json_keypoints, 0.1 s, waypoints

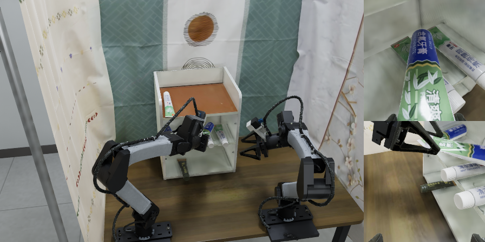R 177 -139 225, 33 87 -36, 94 -34 2, 78. L 249 17 233, 76 -45 -46, -53 -85 -5, 49. Camera -862 248 1061, 83 -12 -55, -15 -99 -1
{"right": {"points": [137.8, -244.1, 268.2, 130.6, -122.4, 223.9, 222.9, -155.8, 226.2]}, "left": {"points": [157.8, 70.9, 288.5, 231.0, -12.5, 231.2, 267.9, 46.3, 234.9]}}

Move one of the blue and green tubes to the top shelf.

{"right": {"points": [138.6, -236.0, 260.1, 119.4, -112.4, 219.5, 222.6, -143.6, 218.7]}, "left": {"points": [159.3, 82.3, 316.7, 223.1, -6.6, 265.5, 243.0, 11.6, 265.8]}}
